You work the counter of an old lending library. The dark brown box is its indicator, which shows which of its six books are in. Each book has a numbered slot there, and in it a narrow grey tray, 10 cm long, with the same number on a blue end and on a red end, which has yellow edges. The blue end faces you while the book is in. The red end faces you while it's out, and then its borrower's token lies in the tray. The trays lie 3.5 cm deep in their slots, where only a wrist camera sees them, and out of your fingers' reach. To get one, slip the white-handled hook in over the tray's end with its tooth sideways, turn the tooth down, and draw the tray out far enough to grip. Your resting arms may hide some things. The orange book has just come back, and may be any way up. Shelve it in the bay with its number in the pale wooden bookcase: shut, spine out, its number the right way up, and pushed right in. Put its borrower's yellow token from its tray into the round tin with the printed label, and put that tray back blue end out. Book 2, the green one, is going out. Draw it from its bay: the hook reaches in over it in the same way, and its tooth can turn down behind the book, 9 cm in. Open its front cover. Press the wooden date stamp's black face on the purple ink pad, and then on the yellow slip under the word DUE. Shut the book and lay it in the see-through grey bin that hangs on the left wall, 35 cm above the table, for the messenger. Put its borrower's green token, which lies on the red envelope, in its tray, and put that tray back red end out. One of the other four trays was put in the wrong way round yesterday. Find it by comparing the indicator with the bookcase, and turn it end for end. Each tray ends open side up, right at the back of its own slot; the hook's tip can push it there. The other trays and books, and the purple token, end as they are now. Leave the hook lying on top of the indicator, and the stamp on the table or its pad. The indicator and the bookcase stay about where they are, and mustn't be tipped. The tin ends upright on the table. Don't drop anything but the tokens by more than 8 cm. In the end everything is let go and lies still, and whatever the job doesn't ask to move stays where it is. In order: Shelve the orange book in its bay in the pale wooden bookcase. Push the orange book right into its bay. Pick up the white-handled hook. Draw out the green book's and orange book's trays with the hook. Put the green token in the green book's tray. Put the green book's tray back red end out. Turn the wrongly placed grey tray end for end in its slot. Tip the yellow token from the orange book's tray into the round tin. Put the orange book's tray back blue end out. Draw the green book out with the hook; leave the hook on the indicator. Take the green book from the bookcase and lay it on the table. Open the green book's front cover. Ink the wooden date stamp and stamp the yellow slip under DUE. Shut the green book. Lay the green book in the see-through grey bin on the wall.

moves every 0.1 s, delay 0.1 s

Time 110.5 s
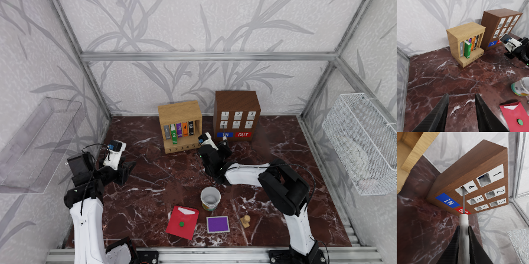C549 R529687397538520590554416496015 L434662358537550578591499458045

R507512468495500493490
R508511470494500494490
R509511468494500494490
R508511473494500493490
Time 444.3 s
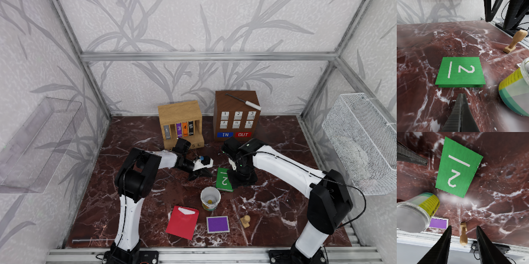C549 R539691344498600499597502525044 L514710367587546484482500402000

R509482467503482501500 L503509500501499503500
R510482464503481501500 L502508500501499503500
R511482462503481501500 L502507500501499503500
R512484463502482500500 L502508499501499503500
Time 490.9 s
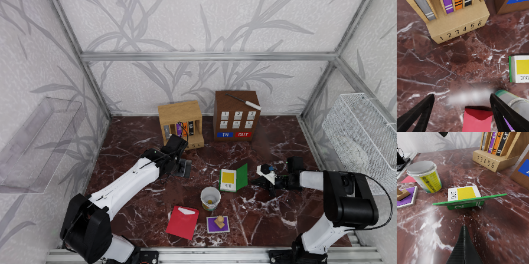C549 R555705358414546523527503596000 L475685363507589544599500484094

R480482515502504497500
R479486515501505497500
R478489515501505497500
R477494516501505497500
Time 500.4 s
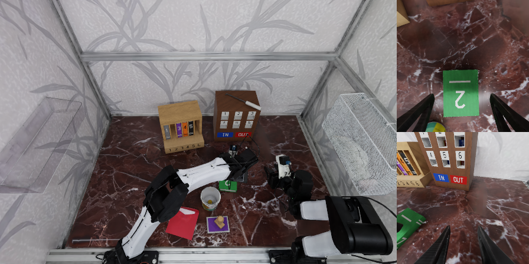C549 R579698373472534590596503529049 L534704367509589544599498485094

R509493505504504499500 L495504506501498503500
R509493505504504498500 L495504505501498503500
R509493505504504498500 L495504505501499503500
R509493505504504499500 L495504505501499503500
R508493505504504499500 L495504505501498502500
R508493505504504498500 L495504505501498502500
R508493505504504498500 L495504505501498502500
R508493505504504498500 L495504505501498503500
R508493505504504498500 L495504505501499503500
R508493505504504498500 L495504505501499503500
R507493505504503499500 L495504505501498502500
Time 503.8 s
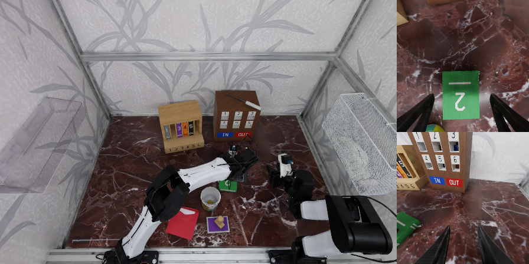C549 R581697374476532592597501525049 L534707368508590543599498486094

L499517514
L500513513
L501512513
L500512512
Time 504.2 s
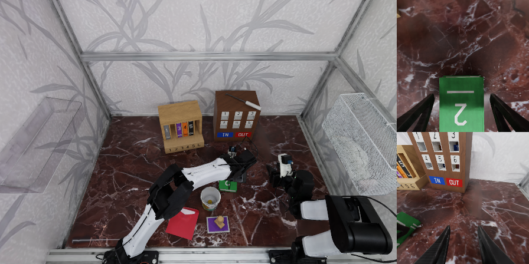C549 R581697374476532592597501525049 L534712370507590543599499486094

L500510511
L500509511
L500509511
L500510511
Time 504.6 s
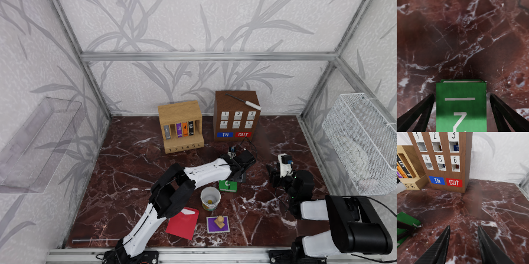C549 R581697374476531592597501525049 L534714372507590544599499486094

L499508509
L499506508
L500504507
L499503507
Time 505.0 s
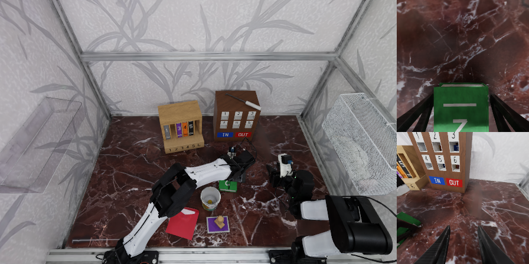C549 R581696374476531592597501525049 L534715372507590544599499486094

L499504507
L499504506
L498504506
L498504506
L498504506
L498504506
L498504506
L498504506
L498504506
L498504505
L498502504
L499500502
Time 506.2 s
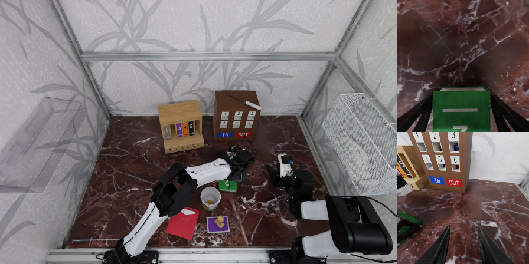C549 R581696374476531592597501525049 L534717374507590544599499487094

hold
hold
hold
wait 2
L500499500500499500460
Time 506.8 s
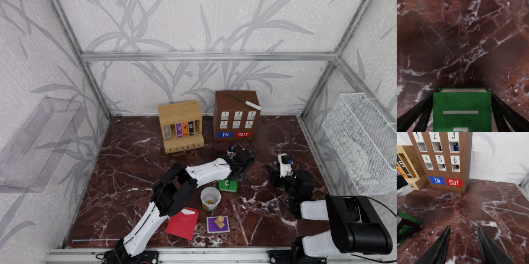C549 R581696374476531592597501525049 L534717374506589544599500487094

L501499500500499500460
L500499500500500500460
L499500499499500500460
L499500499499500500460
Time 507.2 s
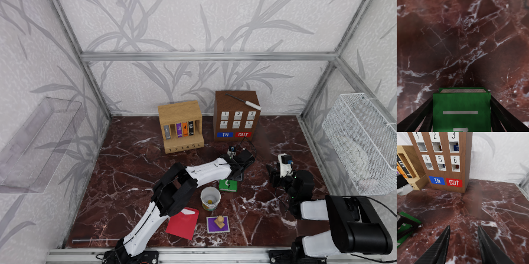C549 R581696374476531592597501525049 L534716374507589545599499487080

L499494499
L499489498
L499477498
L499467498
L499463498
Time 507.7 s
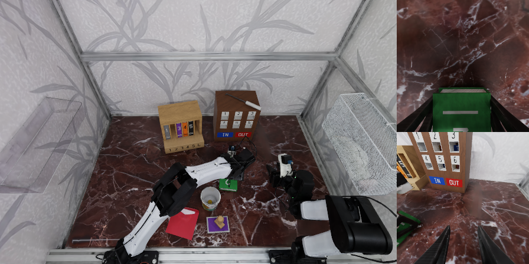C549 R581696374476531592597501525049 L534714375506589544599500487080

L498463497
L496472496
L495477495
L491475501501498499490
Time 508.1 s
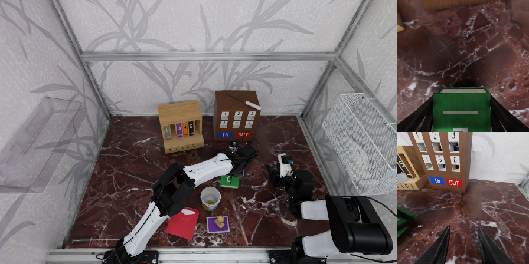C549 R581696374476531592597501525049 L534709375505590543599501487080

L488470507503497498490
L481460516505495497490
L475452523506494497490
L473446525507493496490
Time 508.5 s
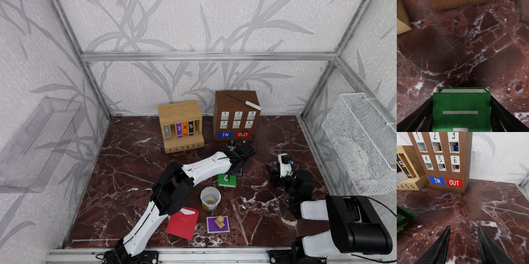C549 R581696374476531592597501525049 L530707378502590544600503491080

L472443524508493496490
L471444521508494497490
L471446519508494498490
L478455513507496498490
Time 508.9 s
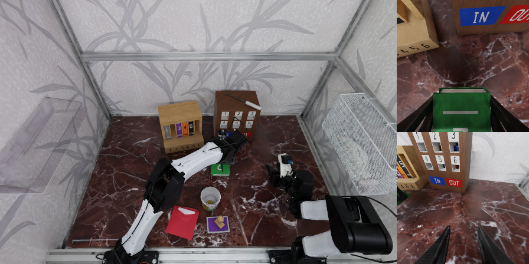C549 R581696374476531592597501525049 L522698386500588548600502498080

L475455513507495498490
L472454512506495498490
L468450514507494498490
L473453512507495498490
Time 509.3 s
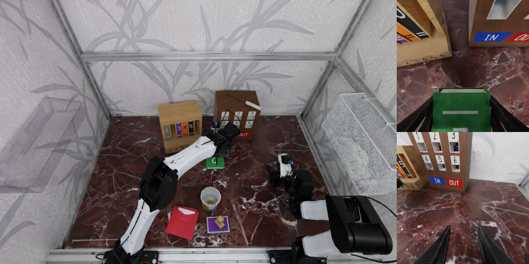C549 R581696374476531592597501525049 L513691392496586551600502504080

L472451510508495498490
L471452509507495499490
L467450509507494499490
L472454508507495498490
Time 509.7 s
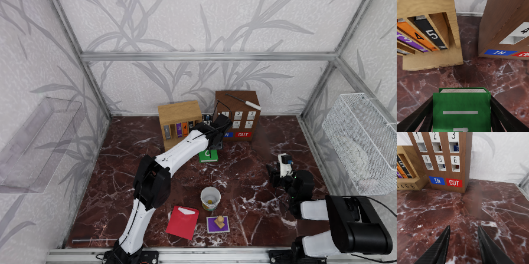C549 R581696374476531592597501525049 L505683396492584554599502510080

L469454506507494499490
L468453504508494499490
L464450505508494499490
L470455503508495499490
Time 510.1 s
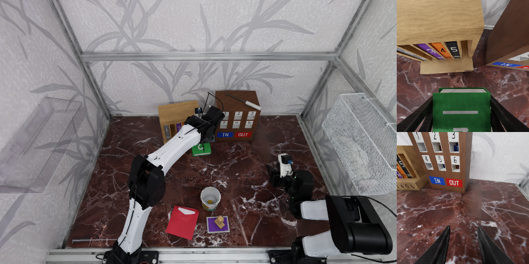C549 R581696374476531592597501525049 L496676400488582557599503517080

L468453502508494499490
L467453501508494499490
L463451501508494499490
L468456500507495499490
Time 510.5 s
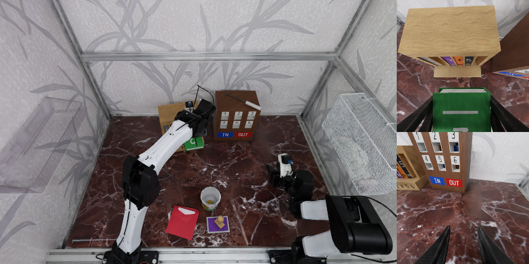C549 R581696374476531592597501525049 L487669403484579559597503523080

L467454498508494500490
L467454496508494500490
L462453495508494500490
L467457495507495500490
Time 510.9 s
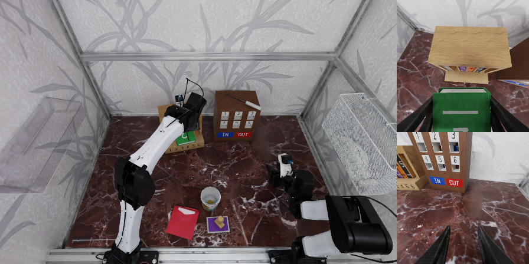C549 R581696374476531592597501525049 L477662404479577560596503529080

L466455493508494500490
L466455492508494500490
L462454490508493501490
L468458491507494500490
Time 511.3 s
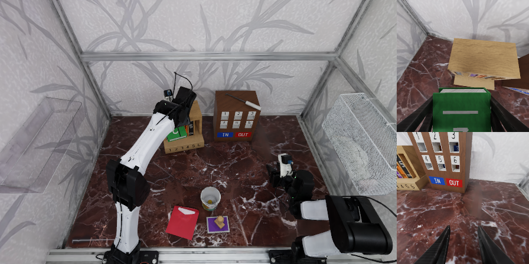C549 R581696374476531592597501525049 L467655405474574561593503536080

L466457489508494501490
L466458486508494501490
L461456484508493501490
L467461485507494501490
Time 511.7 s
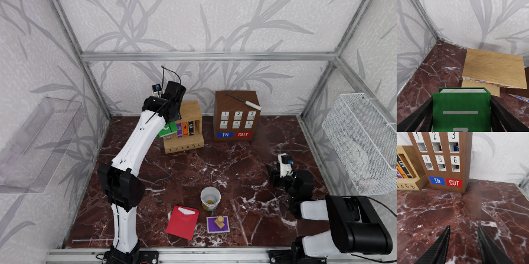C549 R581696374476531592597501525049 L457648404468571563591503542080

L467461484507494501490
L467461482507494502490
L462458480507493502490
L468461482507494501490
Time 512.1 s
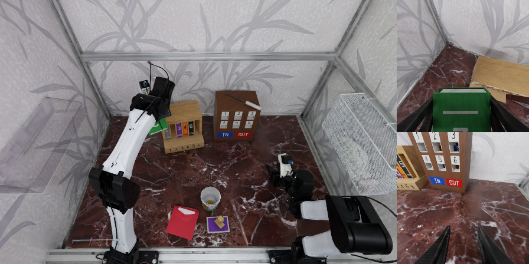C549 R581696374476531592597501525049 L448643402463569562588504548080

L468459480508493501490
L468461477507493502490
L464460474507492502490
L470464477507494502490
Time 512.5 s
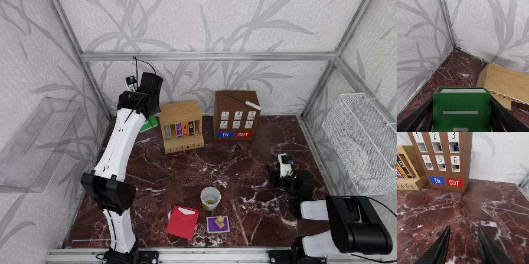C549 R581696374476531592597501525049 L438636399457567561584504554080

L470463475507493502490
L470463473507493503490
L465461470507492503490
L471466473507494503490
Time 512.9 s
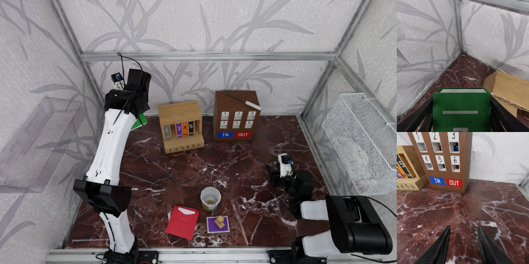C549 R581696374476531592597501525049 L429629395451564560579504561080

L472465470507493503490
L473465468507493503490
L468465466507492503490
L474469470506493502490
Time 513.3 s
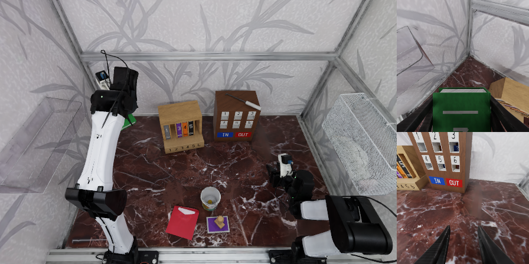C549 R581696374476531592597501525049 L419622388444560558574504567080

L475468468507493503490
L476467465507493503490
L471467461506492504490
L476471466505493503490
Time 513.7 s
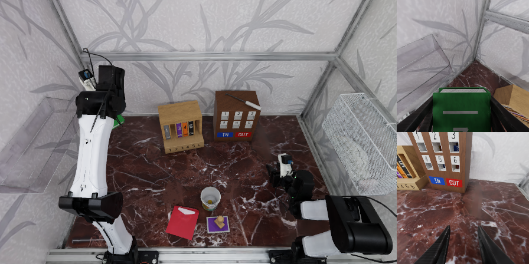C549 R581696374476531592597501525049 L410616381438557555568503573080

L478470464506493504490
L480472462506493504490
L476471457505491504490
L481475463505493503490
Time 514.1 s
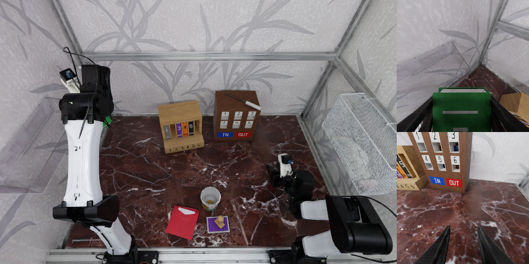C549 R581696374476531592597501525049 L403610373432553551562503578080

L481476463504492503490
L481478461504492504490
L478475455505490504490
L485478463504493504490
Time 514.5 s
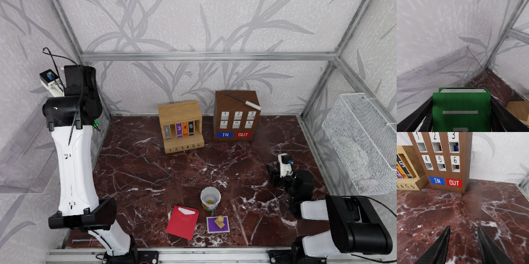C549 R581696374476531592597501525049 L397606366427550547556503583080

L483481463504492503490
L479483464504490503490
L477486465503490502490
L479487467503490502490
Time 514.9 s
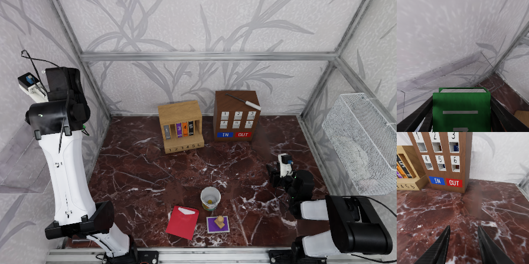C549 R581696374476531592597501525049 L388602356421548538545504589080

L483488471504491502490
L486490474503492502490
L488490476503493502490
L492491480503495501490
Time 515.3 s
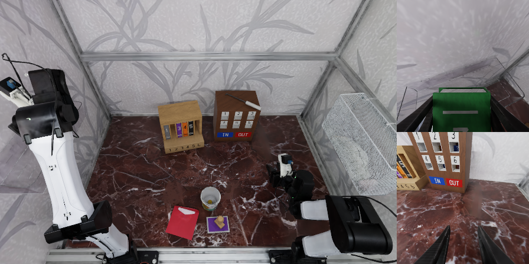C549 R581696374476531592597501525049 L382601350417547531537504593080

L494491482503496501490
L496491483504497501490
L496492485503497501490
L497493486503497501490
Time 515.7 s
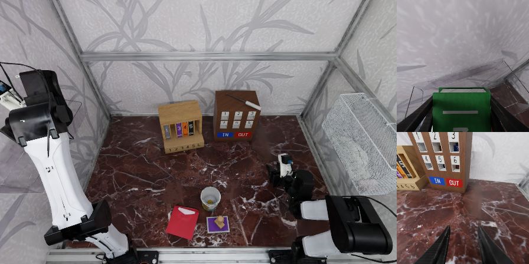C549 R581696374476531592597501525049 L379601347416547527533504594080

L497493487503497501490
L498493488503498501490
L500493489503498501490
L501493491503499501490
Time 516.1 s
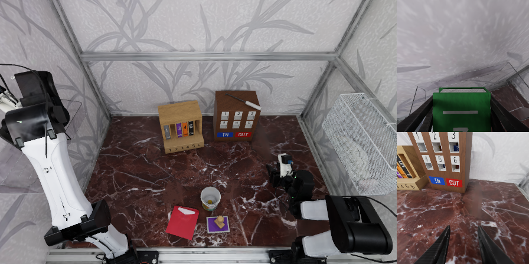C549 R581696374476531592597501525049 L377601345415547524529504595080

L502493492503500502490
L502493492503500502490
L502493492503500502490
L503490492505500502490
